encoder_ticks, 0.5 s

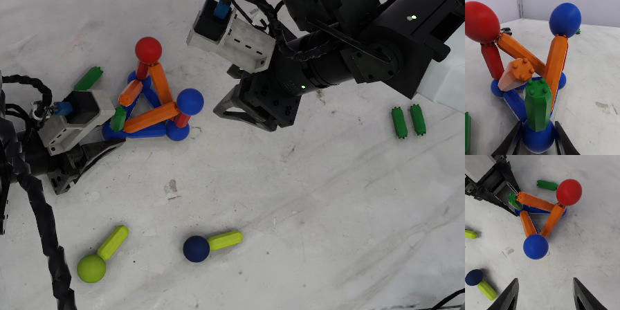R joints 40 102 85 -48 -12 -23, 307 -2 139, 18 42 -89, 91 -41 -1, 55. L joints -6 115 22 67 59 24, 304 128 25, 36 -90 -25, -93 -38 0, 33. Camera 3 201 728, 34 -30 -89, -11 -95 27
2502,3207,3018,1503,1915,1782,55,1983,3361,2296,2806,2717,2326,33

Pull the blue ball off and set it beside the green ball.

2522,3233,3036,1520,1904,1769,55,1983,3361,2296,2806,2717,2326,0
